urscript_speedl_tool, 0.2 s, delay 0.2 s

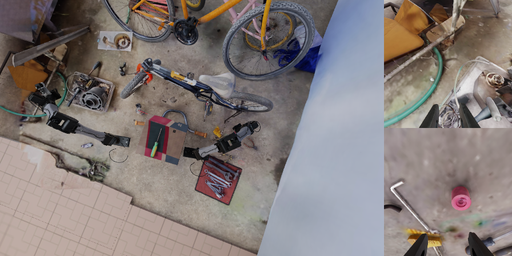R 384 1356 80, -6 100 2, 52 5 -85, 51. L -1053 1212 384, -31 57 76, 92 -1 39, 26. Camera 1445, 1 100 8, 100 -1 0

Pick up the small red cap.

speedl(in_tool([-0.003, 0.000, 0.000, 0.00, 0.00, 0.00]), a=5) # right
rq_move(115) # right
speedl(in_tool([0.000, 0.000, 0.000, 0.00, 0.00, 0.00]), a=5) # left
rq_move(180) # left
